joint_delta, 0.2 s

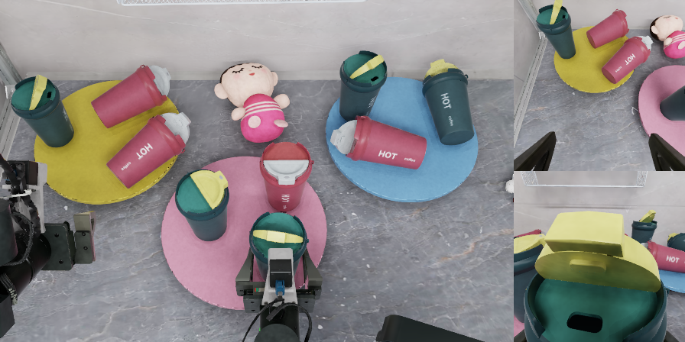R joints 68 112 35 73 67 3, 282 -17 139, 100 1 -3, 1 -100 0, 78. L joints -2 52 47 -35 -2 -1, 295 299 225, 77 -1 -64, 0 -100 0, 93. Camera -4 -6 866, 51 3 -86, 1 -100 -2

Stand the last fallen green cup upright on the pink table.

R506518489527506505476
